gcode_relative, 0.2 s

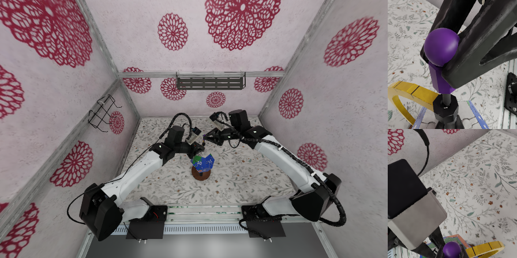R 299 -4 304, 19 86 -48, 84 -39 -37, 13. L 269 13 243, 23 -85 -48, -84 -42 35, 9. Camera -56 59 799, 64 0 -77, 0 -100 0

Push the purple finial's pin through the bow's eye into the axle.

T1 G91 G1 X1.4 Y-0.3 Z-0.5 A-0.3 B1.6 C-0.1 S0.0
T2 G91 G1 X1.5 Y0.5 Z-0.9 A0.1 B0.5 C0.0 S0.0
